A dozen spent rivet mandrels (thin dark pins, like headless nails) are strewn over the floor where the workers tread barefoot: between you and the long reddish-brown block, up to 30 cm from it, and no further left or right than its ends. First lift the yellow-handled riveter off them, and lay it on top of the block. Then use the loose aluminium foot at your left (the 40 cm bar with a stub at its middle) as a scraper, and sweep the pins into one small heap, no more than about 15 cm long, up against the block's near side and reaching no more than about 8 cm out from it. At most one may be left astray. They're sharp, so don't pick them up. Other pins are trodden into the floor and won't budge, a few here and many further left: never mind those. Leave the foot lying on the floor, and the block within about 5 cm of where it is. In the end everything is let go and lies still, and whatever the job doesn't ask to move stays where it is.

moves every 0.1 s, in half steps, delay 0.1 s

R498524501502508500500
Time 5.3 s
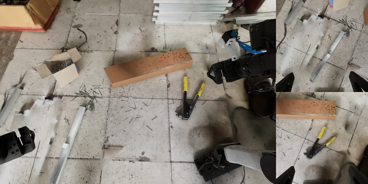C564 R568627330484588545595501532095 L403626272481587545594502535095

R496546501504516499500
R491588502509530498500
R485606511517542498500
R485618521525554500500
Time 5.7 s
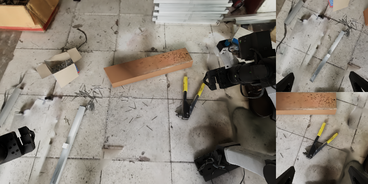C564 R567639326488590543597500526095 L403626272481587545594502535095

R488616534531562501500
R490612543534566502500
R489608545539568501500
R489606545541570502500
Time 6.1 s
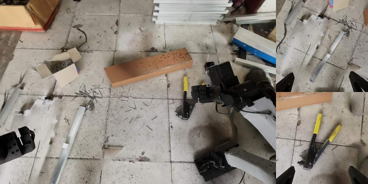C564 R564664324503588547600495504095 L403626272481587545594502535095

R490606543540570504500
R494586542536562505500
R495562540534554506500
R497520536532538506500
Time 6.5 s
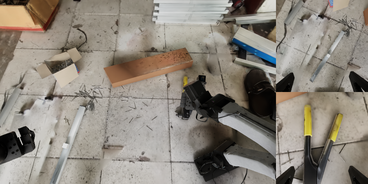C564 R562685325519584551597492477095 L403626272481587545594502535095

R499498531526524504500
R504488519518514502500
R505492512513508499500
R505496505507506498500
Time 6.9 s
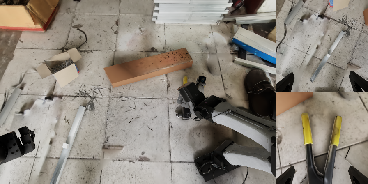C564 R560687329522579557594498465095 L403626272481587545594502535095

R505498503505504497500
R506498501
hold
hold
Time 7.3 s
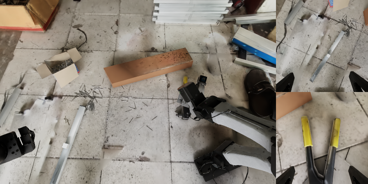C564 R561686330524578558593499463095 L403626272481587545594502535095

hold
hold
hold
R501522504
R502540509
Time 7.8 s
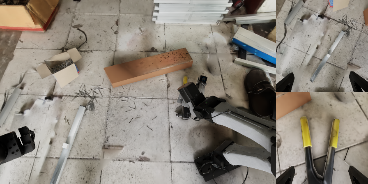C564 R561686330524577558593499463095 L403626272481587545594502535095

R503558513
R502560519502496500500
R497546522503496503500
R493530521505496505500
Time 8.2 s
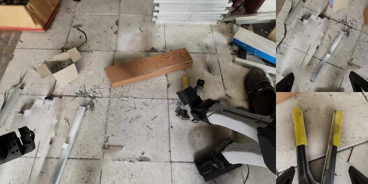C564 R563696330526578556593495463095 L403626272481587545594502535095

R489512520507496506500
R490504514505498505500
R494502509501498504460
R497502505500498502460
